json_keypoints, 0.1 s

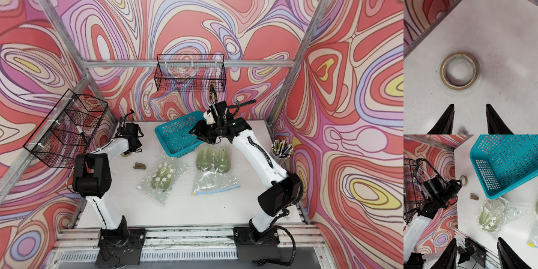R 350 -30 321, 32 70 -63, 0 -67 -75, 46. L 451 364 93, 43 42 -80, 66 -75 -4, 35. Camera -124 -55 897, 64 -1 -77, -2 -100 0
{"right": {"points": [311.2, -115.0, 396.4, 350.0, -8.6, 345.0, 349.8, -52.3, 296.2]}, "left": {"points": [399.4, 313.2, 188.3, 469.7, 343.0, 91.6, 433.2, 384.6, 93.8]}}

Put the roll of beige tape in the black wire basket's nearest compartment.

{"right": {"points": [311.0, -115.1, 396.4, 350.0, -8.9, 345.0, 349.9, -52.1, 296.5]}, "left": {"points": [407.9, 318.1, 167.4, 483.3, 345.1, 73.7, 447.7, 388.6, 74.4]}}
